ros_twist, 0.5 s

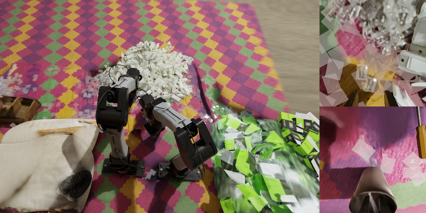R 173 -8 53, -1 -1 -100, 64 -76 0, 13. L 351 164 28, 14 23 -96, 88 -47 2, 34. Camera -179 -30 907, 51 1 -86, 7 -100 2

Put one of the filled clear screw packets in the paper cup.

right_twist: {linear: {x: 0.001, y: 0.000, z: 0.003}, angular: {x: 0.01, y: -0.01, z: 0.00}}
right_gripper: {position: 0.011}
left_twist: {linear: {x: -0.005, y: -0.003, z: -0.026}, angular: {x: 0.00, y: 0.07, z: 0.00}}
left_gripper: {position: 0.034}
